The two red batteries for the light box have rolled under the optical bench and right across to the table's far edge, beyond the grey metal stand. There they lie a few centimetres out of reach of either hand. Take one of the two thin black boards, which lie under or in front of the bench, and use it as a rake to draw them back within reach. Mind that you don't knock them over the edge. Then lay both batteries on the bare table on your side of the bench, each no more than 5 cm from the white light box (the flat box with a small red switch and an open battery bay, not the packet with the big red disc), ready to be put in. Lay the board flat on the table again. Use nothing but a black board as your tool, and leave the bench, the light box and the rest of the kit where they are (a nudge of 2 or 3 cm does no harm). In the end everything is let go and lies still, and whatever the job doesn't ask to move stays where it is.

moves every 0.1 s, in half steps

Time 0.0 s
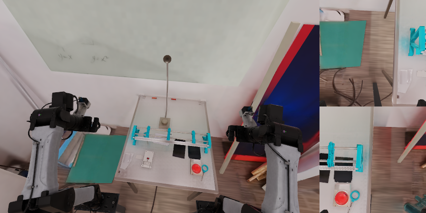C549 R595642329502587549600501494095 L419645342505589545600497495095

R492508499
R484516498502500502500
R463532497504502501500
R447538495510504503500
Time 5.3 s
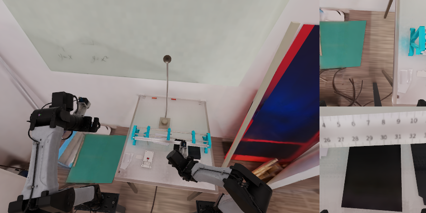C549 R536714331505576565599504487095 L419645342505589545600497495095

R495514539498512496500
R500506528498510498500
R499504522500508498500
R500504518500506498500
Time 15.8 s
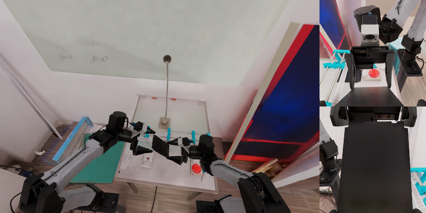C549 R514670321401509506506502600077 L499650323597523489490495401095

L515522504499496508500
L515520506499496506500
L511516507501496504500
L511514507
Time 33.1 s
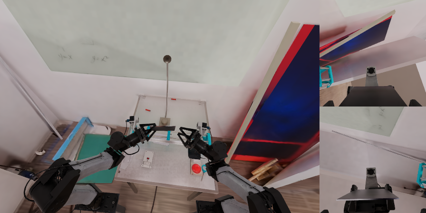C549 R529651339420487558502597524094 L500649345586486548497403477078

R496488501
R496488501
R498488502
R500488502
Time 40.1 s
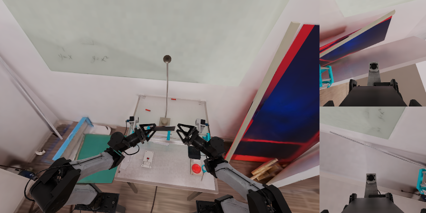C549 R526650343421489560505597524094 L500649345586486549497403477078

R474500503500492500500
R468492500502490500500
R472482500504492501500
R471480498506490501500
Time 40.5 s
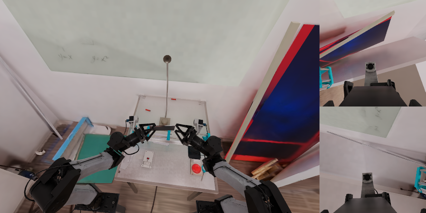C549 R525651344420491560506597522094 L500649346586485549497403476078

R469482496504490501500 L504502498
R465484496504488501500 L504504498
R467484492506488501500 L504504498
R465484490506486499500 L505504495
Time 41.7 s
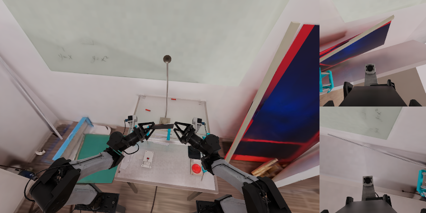C549 R523651346421490561505598522094 L499649347584485552497403476078

R467488480506484497500 L509506489498506502490
R467488480506484497500 L509506489498506502490
R467488480506482497500 L509506489498506502490
R467488480506482497500 L509506489498506502490
R467488478506482497500 L509506489498506502490
R467490478506482497500 L509506489498506502490
R467490478506482497500 L509508489498506502490
R476490485506486497500 L509508489498506502490
R485490490506488497500 L509508489498506502490
R493490495506492497500 L509508489498506502490
R498490500506494497500 L509508489498506502490
R504490503506494497500 L509508489498506502490
R504490503506496497500 L505506493
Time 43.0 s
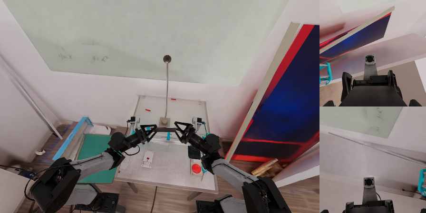C549 R523650346420490559504597522094 L502650343588486545496403477078

R511494509504500498500 L488500514498492500490
R516494512504504498500 L481496523500486500490
R522494517504506499500 L481494523500486498490
R520492516504506499500 L482490520502488498490
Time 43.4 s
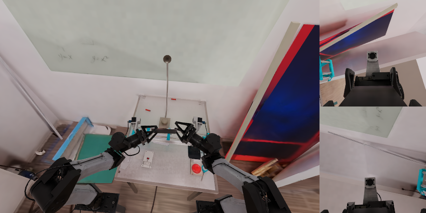C549 R524650347420490559505597522094 L502651343588488545498402478078

R516492512504506499500 L486490516502490498490
R509490509506504499500 L491490507502494498490
R509490509506504499500 L496490502
R509490509506504499500 L498490500
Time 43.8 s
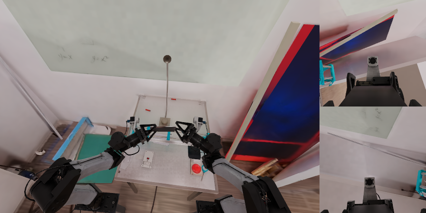C549 R525651347420491560505597522094 L501651345587488548498402478078

R509490509506504499500 L500492498
R507490507 L500492498
R505490505 L500494498
R502492504
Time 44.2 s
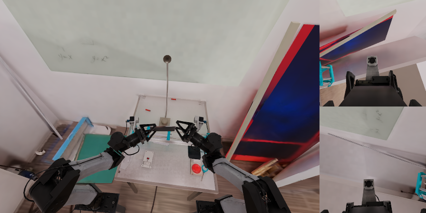C549 R526650348421490560506597523094 L501650345586487549498403478078

R502494502
hold
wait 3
R500496500
R498494500
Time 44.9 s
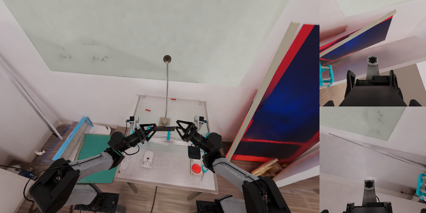C549 R526649348421489560506597524094 L501649345586487549498403478078

R498494500
hold
R496500497
R491502495498496500500
R487502492
R485502490498494500500
R482502488498494500500
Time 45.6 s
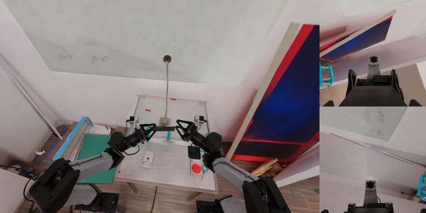C549 R525648348421489560505597525094 L501649345586487549498403478078

R478502485498492500500
R476502485498492500500
R476502483498492500500
R476502483498492500500
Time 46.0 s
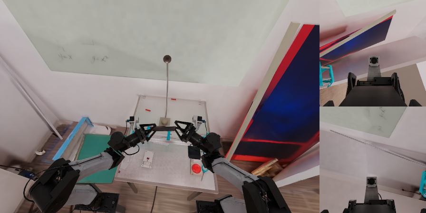C549 R523648347419489558505597525094 L501649345586487549498403478078

R476502485498492500500
R478502485498492500500
R480502484498492500500
R480502484498492500500
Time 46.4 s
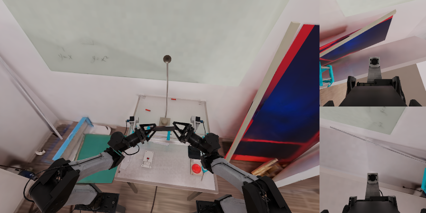C549 R521648345418489556504597525094 L501649345586487549498403478078

R480502486498494500500
R484502488
R489502491
R491502493
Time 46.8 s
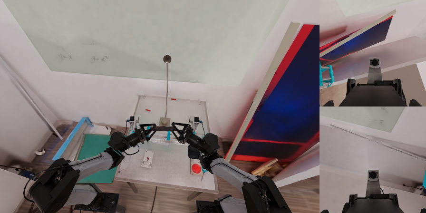C549 R519648344417489554503597526094 L501649345586487549498403478078

R493502493
R493502493
R493502495
R496502497
hold
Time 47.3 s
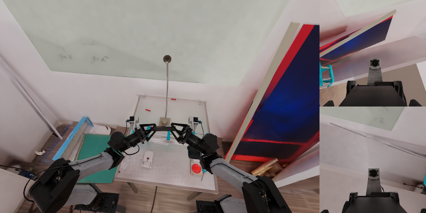C549 R518648343416489553503597526094 L501649345586487549498403478078

hold
hold
R502502500500500500470
R502502500500500500470
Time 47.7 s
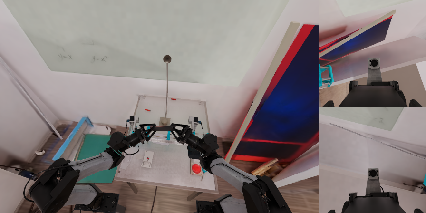C549 R518648343416489553503597525079 L501649345586486548497403477078

R502502500500500500484
R500500500500500500487
R500500500500498500487
R500500500500500500487
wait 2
L500504500500500500517
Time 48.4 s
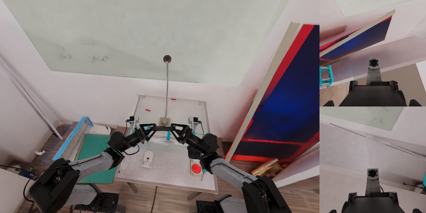C549 R518648343416489553503597525078 L501649345586486548497403477080

L500504500500500500517
L500504500500500500513
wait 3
L491504509500496500500
L484504516500494500500
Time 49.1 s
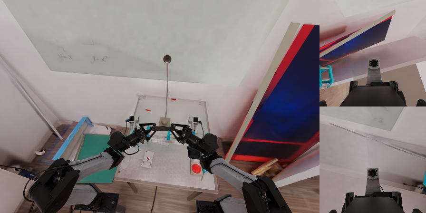C549 R518648343416489553503597525078 L500649346586486549498403477094

L464504535500486500500
L451504547500482502500
L451510557502484516474
L461514559504490530474
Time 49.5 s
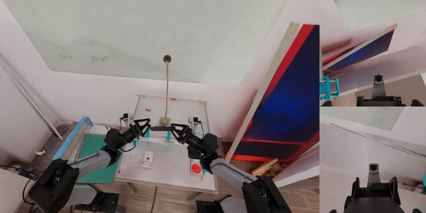C549 R518648343416489553503597525078 L491649354581488558503403477076

R509502507501500494490 L476520562506498544486
R516502514503502490490 L483526559505502552500
R532504532505506477490 L485542558501506558500
R548502548510510466490 L485558556498506563500
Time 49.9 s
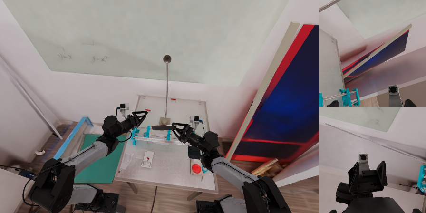C549 R520650345416492554507597525077 L487647364579499561521407471069

R556504557513512458490 L483566557496506565500
R555510555514512452490 L483566555494506563500
R549520554512510448490 L483566555496504563500
R548528556509510444490 L483566555496504563500
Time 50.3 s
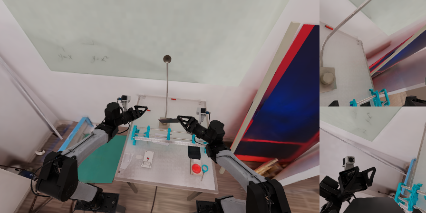C549 R530648357422505562531590532077 L484652377576523561550419469069

R542536561507510445490 L483570555496502563500
R540546563505512443490 L479570559498500563500
R539552566505514443490 L478572561498500565500
R541550567505516443490 L478574563498500565500
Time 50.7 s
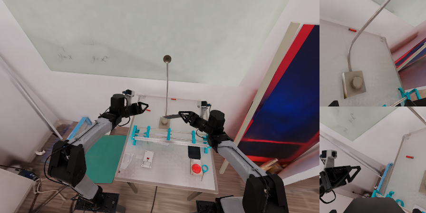C549 R535651367428521566554577535077 L482659388566542562570437468069

R543544569507518443490 L478574565498498565500
R545540571509520442490 L480576563500498563500
R546538573509520442490 L486580560500498561500
R548538573509520442490 L487582558499500559500
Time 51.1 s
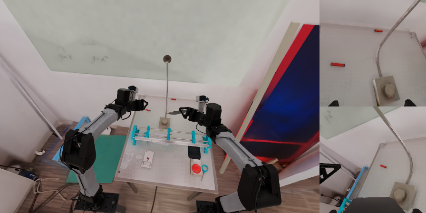C549 R540654378441533573574558533077 L479668401551557565586460468069

R544540577509518444490 L493586553499500555500
R542540577509518444490 L496586551498500551500
R537542582507518447490 L498590545498500545500
R535542582508518451490 L499590542499500538500
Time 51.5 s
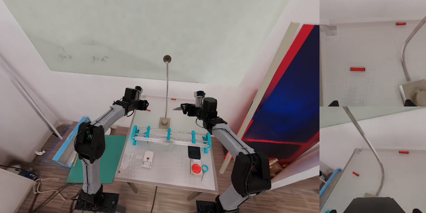C549 R545659391457542580589536529077 L478680410537566566593480468069

R525542582508514455490 L501592538498500531500
R518544580507512459490 L505592536499500526500
R510544579506510465490 L509590535501502520500
R506542580504510469490 L512586535502502516500
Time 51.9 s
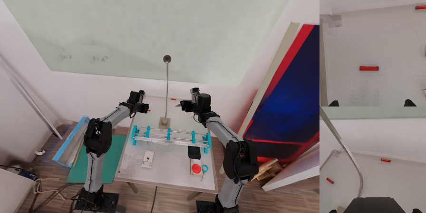C549 R548666404469545584595518525077 L477695415529571564594490469069

R502542576505508473490 L516580534504502514500
R499540569503508477490 L516570534505502511500
R500534550502506484490 L517552526505502509500
R500528544502506486490 L517534520505502505500
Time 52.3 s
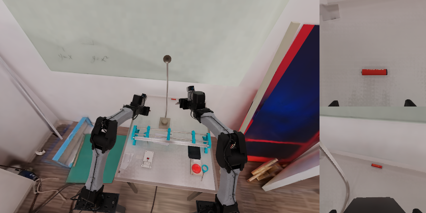C549 R547672414476547585597509523077 L478706419525573564595495468069

R499524538502504488490 L516520514504502503500
R499520538502504488490 L516514512
R498524531501502490490 L513516510
R497522525499502492490 L513522506
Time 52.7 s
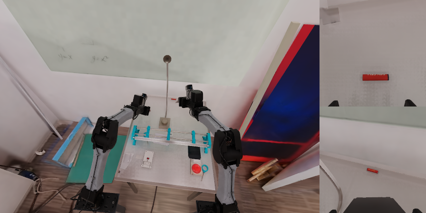C549 R547673419479546586598504522077 L478707421525571566595496468069

R498522518499502492490 L513522504
R496520519497502492490 L512520502
R496522519497502492490 L512516500
R494524519497502494490 L510514501
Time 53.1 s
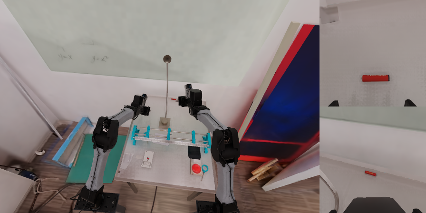C549 R547674422480545587598502521078 L478708422525571565595496468069

R496526515497502494490 L512514500
R497526510497502494490 L510514499
R499522508 L508510499
R499516506 L504504499
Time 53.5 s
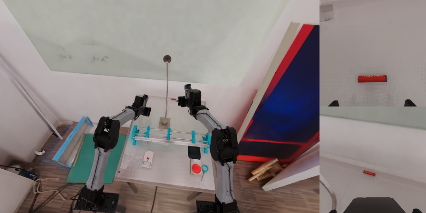C549 R547675423481546587598501521078 L480709421525572565594497467069

R497514506
R497514504
R497514504
R498514502
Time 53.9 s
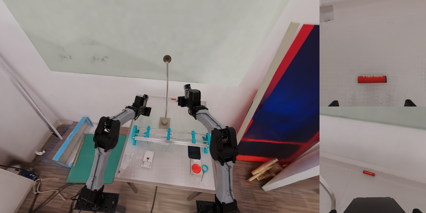C549 R547676424482546587598500520078 L480709422525572565594497467069

R498510502
hold
hold
hold
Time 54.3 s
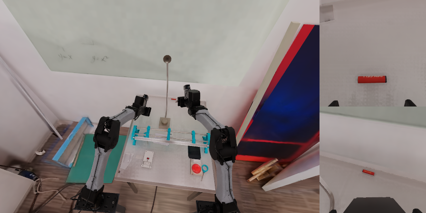C549 R547677424482547587598500520078 L480709422525572565594497467069

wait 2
R497502508
R494504519504500501490
R489510542510500503490
R483520557515500504490
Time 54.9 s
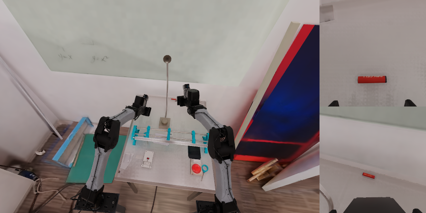C549 R546678426482546587598500520078 L480709422525572565594497467069

R479520573521498505490
R478514577523498505490
R478504577527498507490
R478496577527498507490
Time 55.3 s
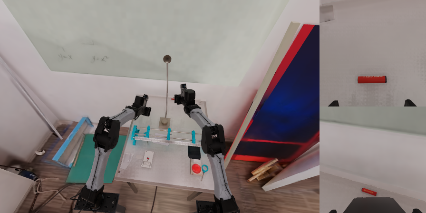C549 R543684440481537591598499521078 L480709422525572565594497467069

R479508569525498507490
R480524561521498505490
R487550538510498503490
R493570521502498502490
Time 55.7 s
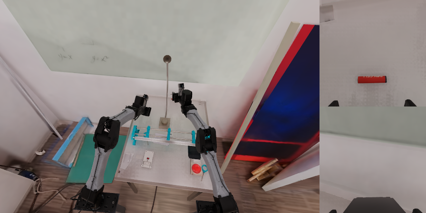C549 R540690450480528594598499521078 L480709422525572565594497467069

R497566506496498501490
R497548504
R499524504
R499516504504500501490
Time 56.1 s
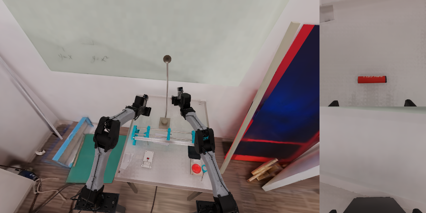C549 R540698450480530593598499521078 L480709422525572565594497467069

R499514504
R498514502
R500512498496500501490
R499510494494500501490
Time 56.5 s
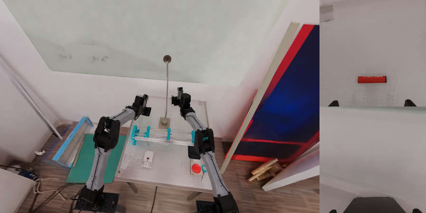C549 R540698451480529594598499521078 L480709422525572565594497467069

R502506486486500498490
R503502475477500497490
R509496457465500494490
R512490438453500492490
R516490421446500491490
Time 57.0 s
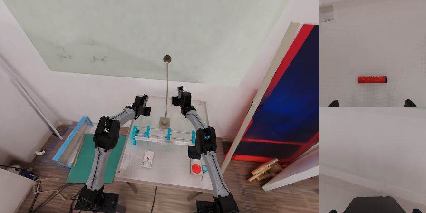C549 R540697446481541589598499521078 L480709422525572565594497467069

R519492413446500491490
R520496407451500492490
R520498403455500494490
R520500403463500495490
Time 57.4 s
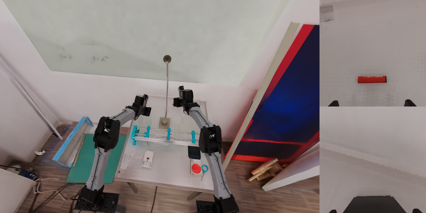C549 R543695434483559579598499522078 L480709422525572565594497467069

R522502402471502498490
R520504405480502499490
R519504409486502500490
R516504423492502501490
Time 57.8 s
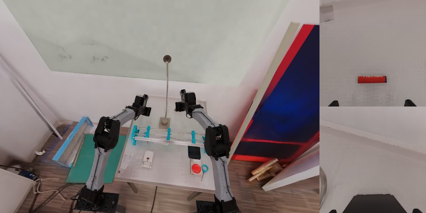C549 R546694421484566574597498522078 L480709422525572565594497467069

R514504436494502503490
R510502452
R507502463494502503490
R507494473494502503490
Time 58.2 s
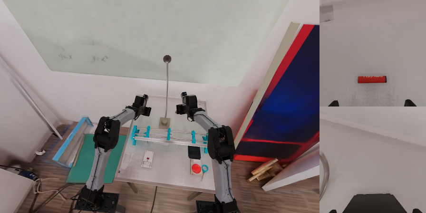C549 R547695416484566574597498522078 L480709422525572565594497467069

R505484479494502503490
R503462490499502504490
R500438500503502506490
R498420516517502508490
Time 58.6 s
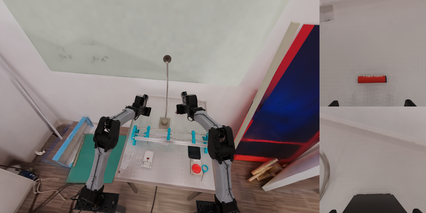C549 R547693416484566574597498522078 L480709422525572565594497467069

R494408533534502512490
R490422550538502513490
R487430558538502511490
R489446554532500510490
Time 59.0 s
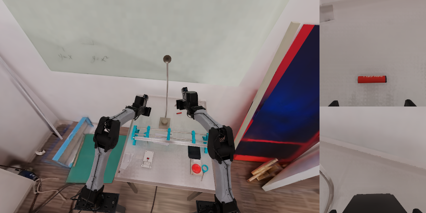C549 R545684423482554582598498522078 L480709422525572565594497467069

R490468552523500509490
R491488541515500506490
R493496537511500507490
R494494531509500507490
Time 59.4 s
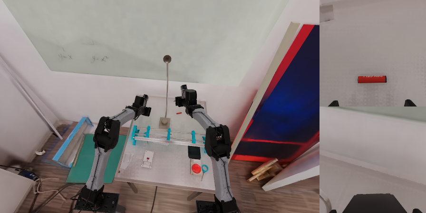C549 R544683430482548586598498522078 L480709422525572565594497467069

R495490527509500505490
R497488521509500505490
R496490519507500505490
R497494521507500505490
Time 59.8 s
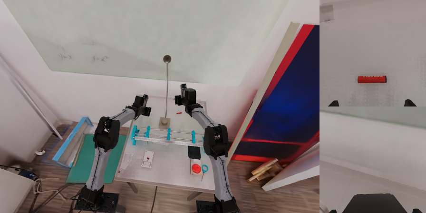C549 R543682433481545587598498522078 L480709422525572565594497467069

R497496523507500505490
R498500516505500505490
R499500508
R499496504
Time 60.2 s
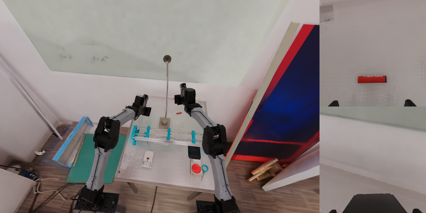C549 R543682435481544588598498522078 L480709422525572565594497467069

R499494504
R501494504
R499494504
R501494504
R501496504
